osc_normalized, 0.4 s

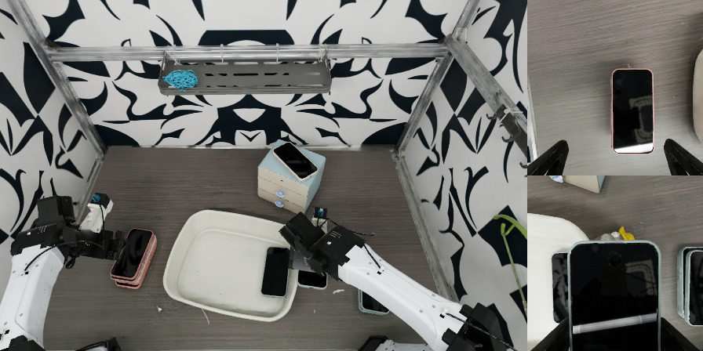R 236 -172 156, 41 -9 -91, -17 -98 2, 74. L 284 359 159, 47 -6 -88, -17 -99 -3, 90. Camera -95 -42 910, 62 -1 -78, -1 -100 0

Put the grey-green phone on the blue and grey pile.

[0.005, -0.329, 0.007, 0.029, -0.011, -0.012, 0.26, 0.000, 0.000, 0.000, 0.000, 0.000, 0.000, -0.99]
